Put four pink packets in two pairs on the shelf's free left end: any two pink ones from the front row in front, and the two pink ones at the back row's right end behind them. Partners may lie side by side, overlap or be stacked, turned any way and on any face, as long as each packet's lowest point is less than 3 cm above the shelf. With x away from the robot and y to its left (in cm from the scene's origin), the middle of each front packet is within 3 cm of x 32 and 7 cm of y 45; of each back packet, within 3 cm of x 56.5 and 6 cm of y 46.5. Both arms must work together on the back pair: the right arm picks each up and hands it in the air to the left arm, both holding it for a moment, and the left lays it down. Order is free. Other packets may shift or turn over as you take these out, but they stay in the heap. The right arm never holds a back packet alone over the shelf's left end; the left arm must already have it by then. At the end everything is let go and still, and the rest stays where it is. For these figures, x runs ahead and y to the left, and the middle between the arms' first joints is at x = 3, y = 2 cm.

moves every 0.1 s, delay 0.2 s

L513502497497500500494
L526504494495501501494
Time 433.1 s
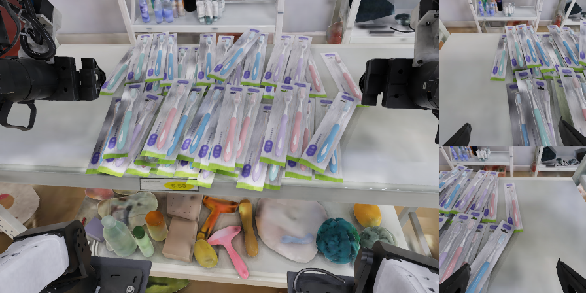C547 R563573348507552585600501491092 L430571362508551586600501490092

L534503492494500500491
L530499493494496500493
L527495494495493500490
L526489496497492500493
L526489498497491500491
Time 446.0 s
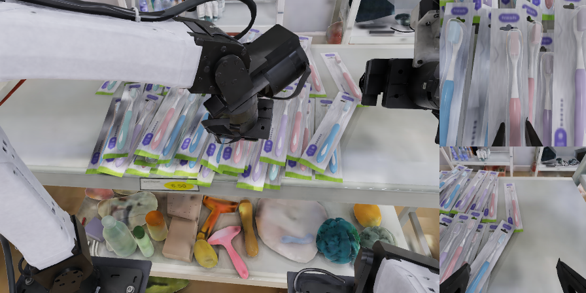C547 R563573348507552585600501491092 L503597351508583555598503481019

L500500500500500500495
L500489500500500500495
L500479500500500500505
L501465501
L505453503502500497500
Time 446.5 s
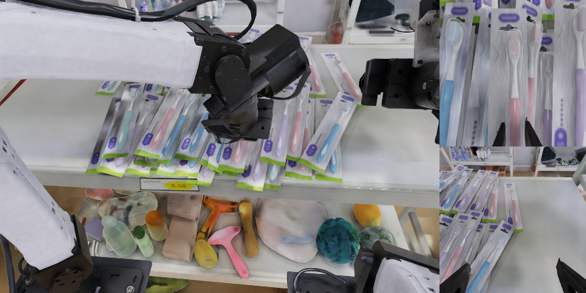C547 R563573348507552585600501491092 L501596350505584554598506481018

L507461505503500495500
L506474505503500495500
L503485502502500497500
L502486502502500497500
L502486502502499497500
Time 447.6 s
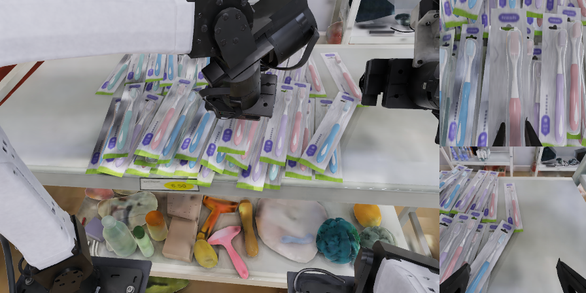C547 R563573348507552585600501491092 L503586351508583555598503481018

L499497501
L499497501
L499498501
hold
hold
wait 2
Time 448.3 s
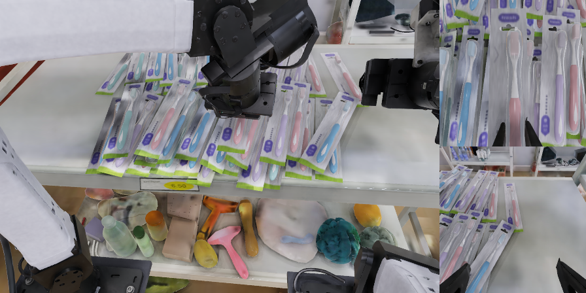C547 R563573348507552585600501491092 L503586351508583555598503481018

L486500501
L472500502
L459503502
L456509503
L459514501497503503500
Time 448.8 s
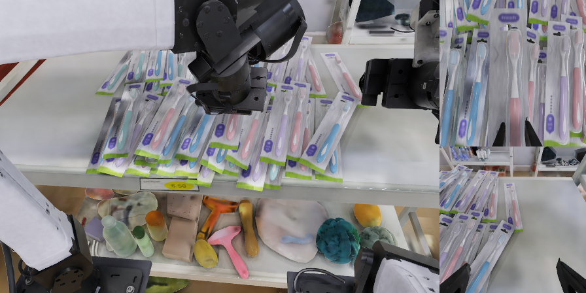C547 R563573348507552585600501491092 L496582352508581558599501484018

L460516500496504503500
L461516499495505503500
L462516499495505503500
L464516499495506503500
L464517498495506502500
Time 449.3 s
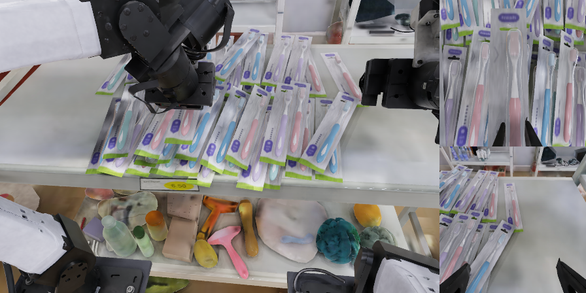C547 R563573348507552585600501491092 L475582354506581559599501488018

L465517498495506502500
L465516498495507502500
L467516499495508502500
L467517499495508501500
L469517499495509501500
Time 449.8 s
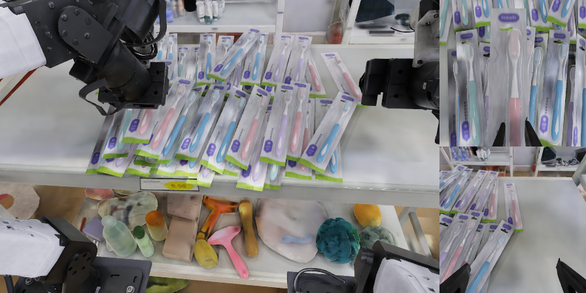C547 R563573348507552585600501491092 L457582356504581559600502491018

L470517499495509501500
L471516499495510500500
L471516499495510499500
L472516499495510499500
L473516499495511499500
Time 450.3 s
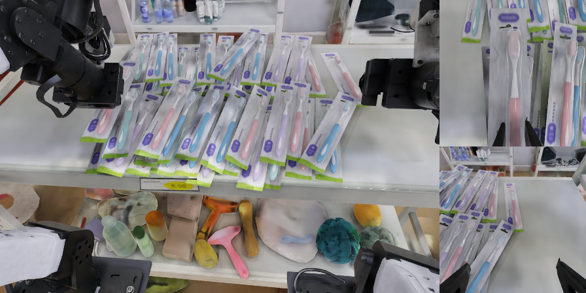C547 R563573348507552585600501491092 L440582357501581558600503494018

L474517500496511498500
L474517501496511497500
L474519502496512497500
L474519503496512496500
L474517504498511496500
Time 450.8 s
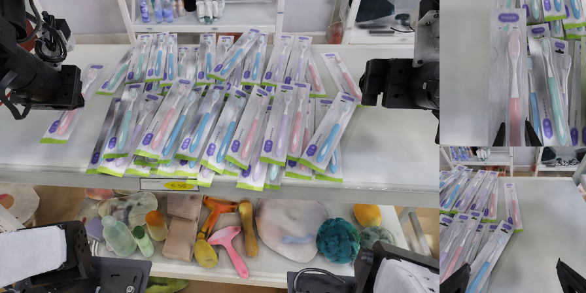C547 R563573348507552585600501491092 L422584357499583556600504495018

L474515506499511496500
L473513508501510497500
L472511510503510497500
L472512511504509497500
L474512511504509497500
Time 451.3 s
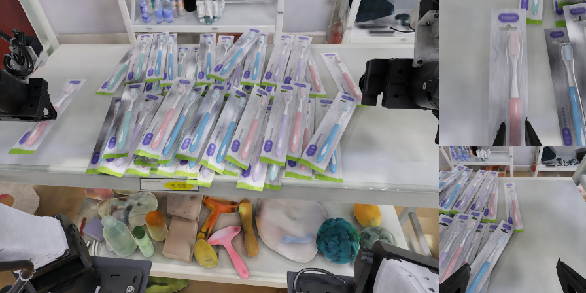C547 R563573348507552585600501491092 L407590357502586552600502493018

L484510510504509497500
L492514509504508497500
L498516509504507497500
L500520507503506496500
L504525502501505494500
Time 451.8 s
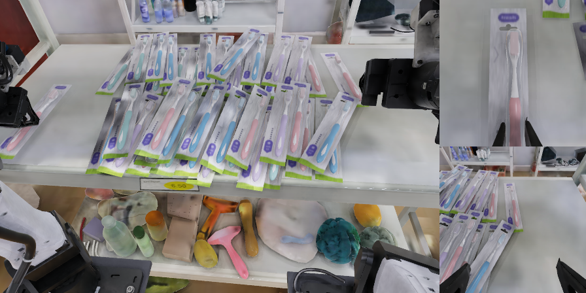C547 R563573348507552585600501491092 L397593360501584554599505489018

L506526500500504493500
L508524500500504493500
L508523500500504493500
L509524500500504493500
L509523500500504493500
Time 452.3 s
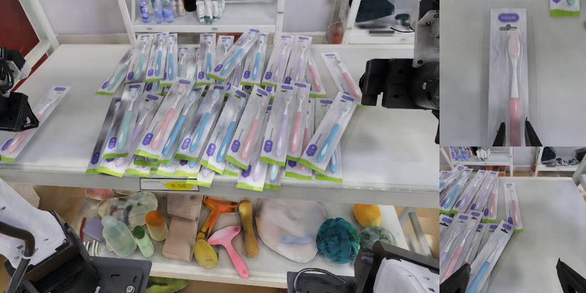C547 R563573348507552585600501491092 L396597360501584555599506489018

L509521499500504493500
L509520499500504493500
L509518499500504494500
L509516499500504494500
L509515500500504494500
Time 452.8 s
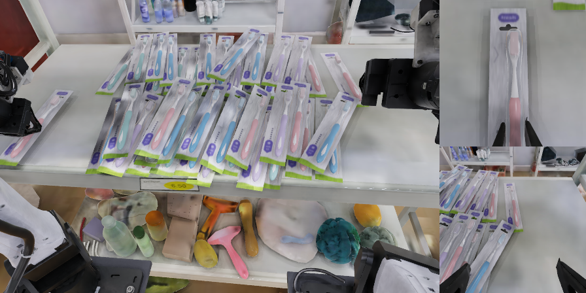C547 R563573348507552585600501491092 L396600360502584554599505488018

L509514500500503494500
L509514500500503494517
L508512499500503494517
L505506500501502496510
L503503501
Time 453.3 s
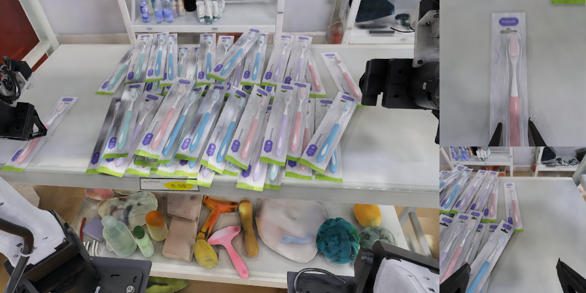C547 R563573348507552585600501491092 L397603360506584554599502487034

hold
hold
hold
hold
hold
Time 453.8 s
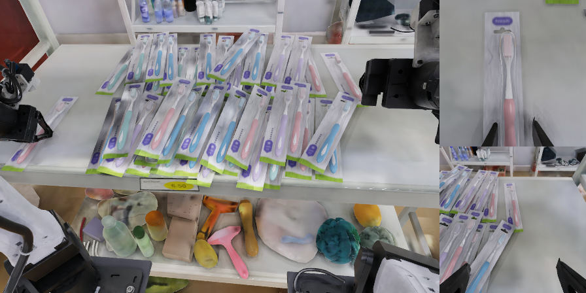C547 R563573348507552585600501491092 L399604360509583554599499485034

hold
L500486499
L501471499
L508460501500500502500
L512452505503501506500
L522455503503501507500
L529460502503500507500
L532469500501498507500
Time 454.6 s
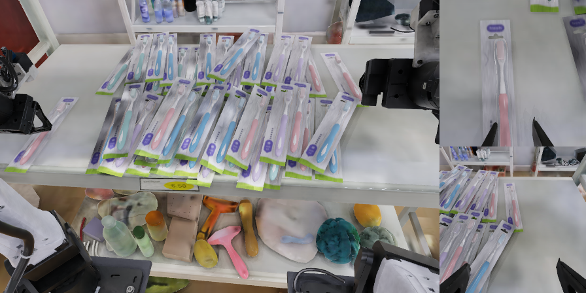C547 R563573348507552585600501491092 L404595359511585552598498482034

L533474499500497507500
L534481497500496507500
L533485496500495507500
L533491494499494506500
L533497492498493506500
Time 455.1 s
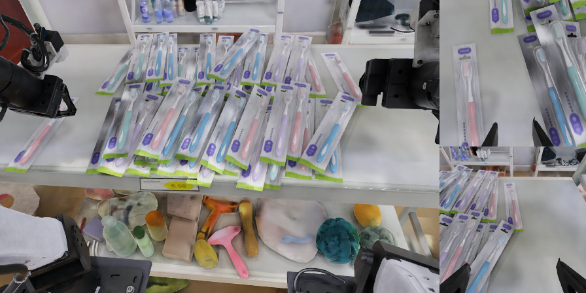C547 R563573348507552585600501491092 L421587359508584553597506476034

L533501491497492506500
L531500491498491506500
L529499492499491506500
L528499492499490507500
L528498493500490507500
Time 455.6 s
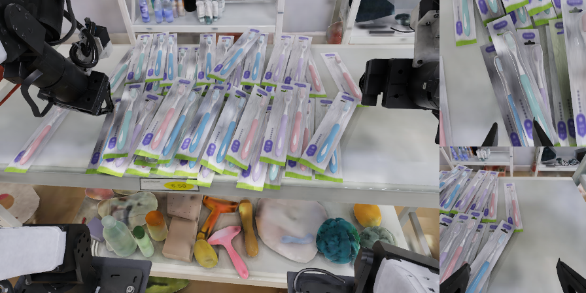C547 R563573348507552585600501491092 L440586358506586551595510471034

L528497496501490507500
L528494499502490507500
L529489501504491506500
L530485504506491505500
L532484504507492505500
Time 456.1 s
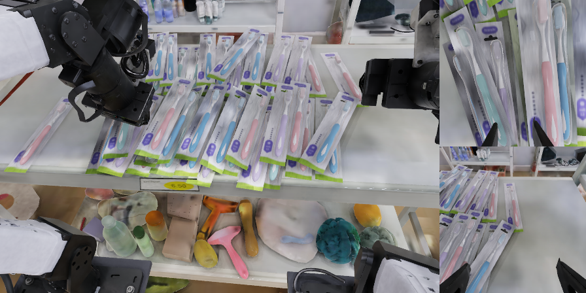C547 R563573348507552585600501491092 L459590353499589546594517469034

L533485504507492505500
L534485504507493504500
L534485504507493504500
L536484504507493504500
L537485505507494504500
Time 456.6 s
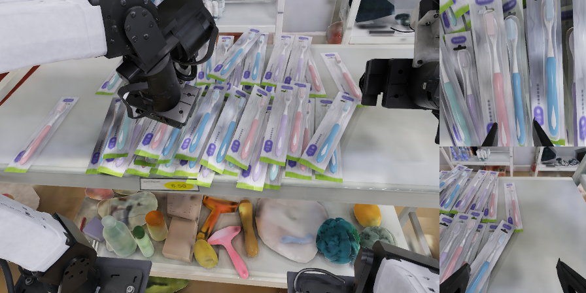C547 R563573348507552585600501491092 L475590351492589545592523469034

L538485505508495503500
L538486504508495503500
L539486504507496503500
L537486504507496502500
L533486504507496502500
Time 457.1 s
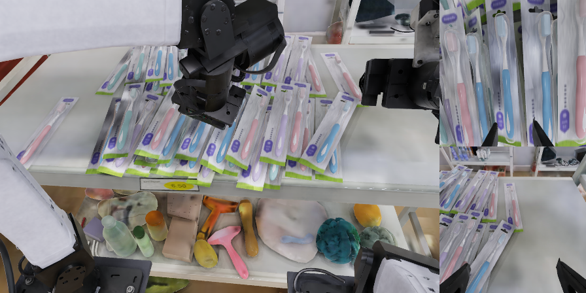C547 R563573348507552585600501491092 L490590351487589545591529469034

L527486504508497501500
L518487505508497500500
L514487504507497501500
L513487504507498501500
L515488504507498501500
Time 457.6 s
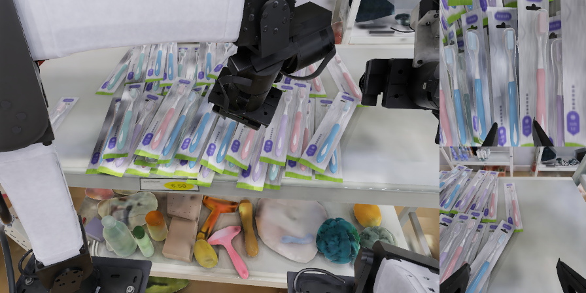C547 R563573348507552585600501491092 L501590350485588545590531470034

L512488503507499501500
L511488504507498501500
L510487504507499501500
L511488504506499501500
L511488503506499501500
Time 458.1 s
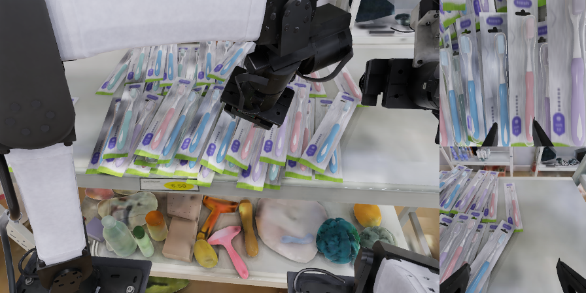C547 R563573348507552585600501491092 L505590350484588545590532470034

L508489503506499501500
L505489503507499501500
L503489504507499500500
L502488504507499500500
L502488504506499501500
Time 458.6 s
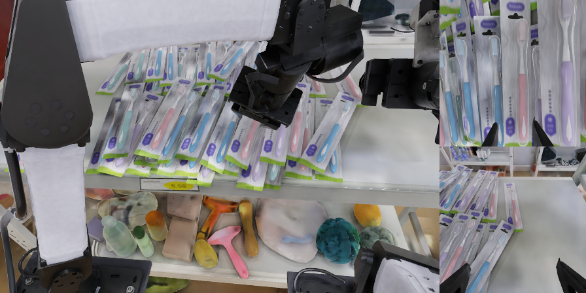C547 R563573348507552585600501491092 L507590350483588545590533470034

L501488503506499501500
L502491504506499500500
L501495503504499500500
L500497502
L500498501
hold
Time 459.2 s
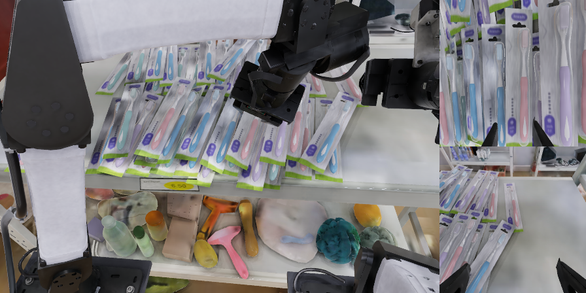C547 R563573348507552585600501491092 L508587351482585550590535473034

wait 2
L502509501499500501500
L504518504500500503500
L504527505499500504495
L505532506500500505495
L498530505499500505500
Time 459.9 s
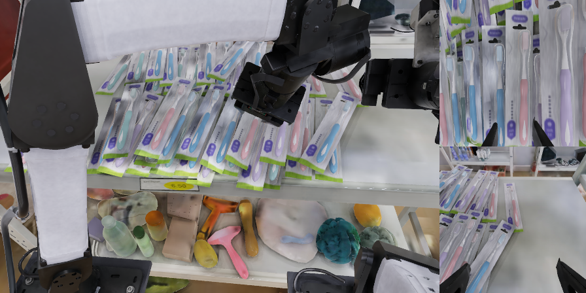C547 R563573348507552585600501491092 L509590352482584551590536474032

L494526506499500504500
L492521506499500503500
L492518505499501503500
L490517506499501504500
L489515506499501504500
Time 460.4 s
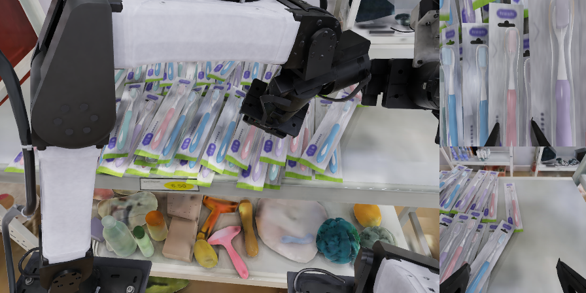C547 R563573348507552585600501491092 L511598353481584551589537474030

L489513505498500503500
L490510504498500503500
L490510503497500503500
L490510503497500503500
L490510503497500503500
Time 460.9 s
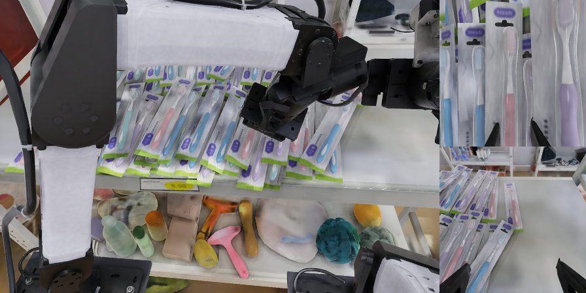C547 R563573348507552585600501491092 L511599354481583552589537474030

L490510503497500503500
L490510502497500503495
L492509499497500503495
L493509498497500503490
L494508497497500502490
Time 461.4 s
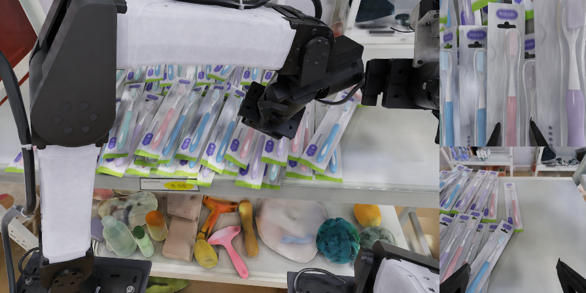C547 R563573348507552585600501491092 L510599355480583553589538474025

L497507497497500501490
L500504497497500500491
L500504497497500500495
L500503498498500500495
L501495498498500499495
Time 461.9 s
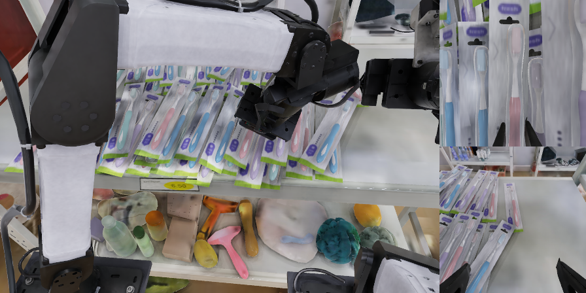C547 R563573348507552585600501491092 L508600356478583552588540474018

L501486498498500499505
L502476499498500495500
L505467501498500490500
L507457502498501485500
L507448502499501481500
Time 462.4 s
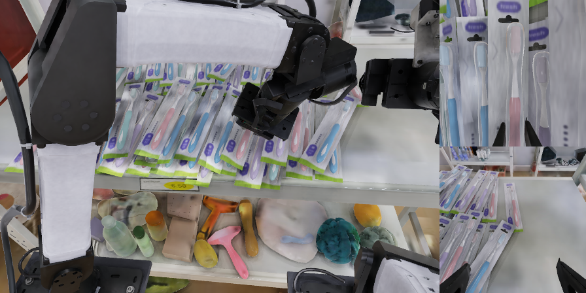C547 R563573348507552585600501491092 L507600355477585547588539472018

L508451502502501482500
L508458503505501486500
L507468502505501491500
L506473503506501494500
L506473505506500494500
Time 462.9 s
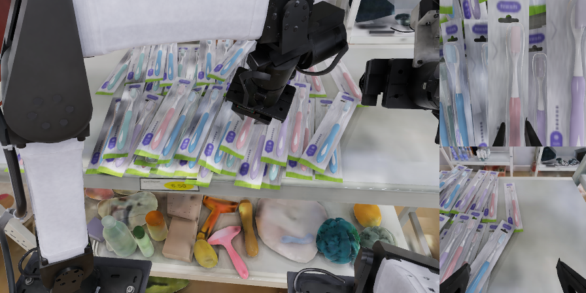C547 R563573348507552585600501491092 L507593354487590541592526470018

L506472506507500494500
L504476505506500495500
L501483503505500497500
L500490502504500499500
L500496501
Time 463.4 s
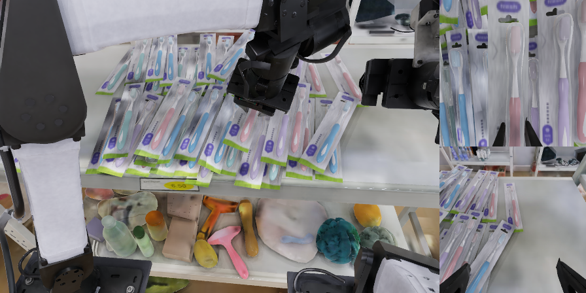C547 R563573348507552585600501491092 L509588355493589544593522471018

hold
hold
hold
hold
hold
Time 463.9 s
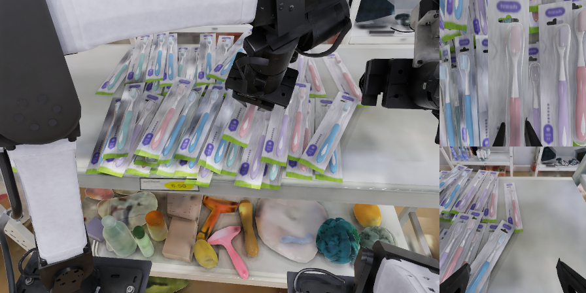C547 R563573348507552585600501491092 L508586356492588546593523472018

L485501501
L470501501499499499500
L460502499
L456503502498498498500
L456508501497499498500
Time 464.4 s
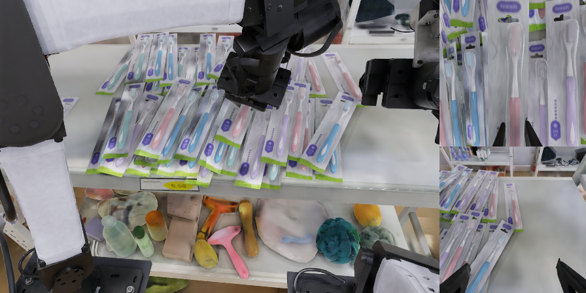C547 R563573348507552585600501491092 L501585355493588547594523473018

L459512499495500499500
L459512498495501499500
L459512498495501499500
L461512498495501499500
L461512498495501498500
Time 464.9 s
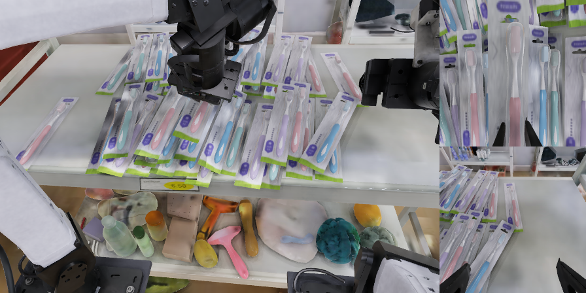C547 R563573348507552585600501491092 L481583357493588548595520477018

L461513498495502498500
L463513497494502498500
L464513497494503498500
L464514497494503497500
L465514496495504497500
